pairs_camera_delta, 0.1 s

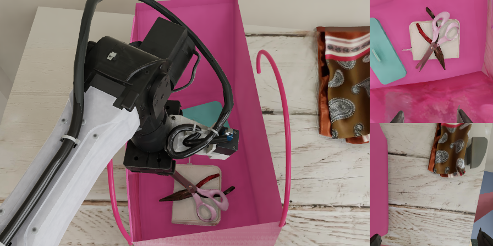R 296 10 545, -3 -6 100, 100 -8 3, 92. L -31 49 646, 16 42 89, -12 91 -40, 47. Camera 802, 0 -42 -91

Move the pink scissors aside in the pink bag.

L: position x=+27 y=+4 z=+20 rotation rx=-0.5 ry=+6.4 rz=+12.5 grip=-6
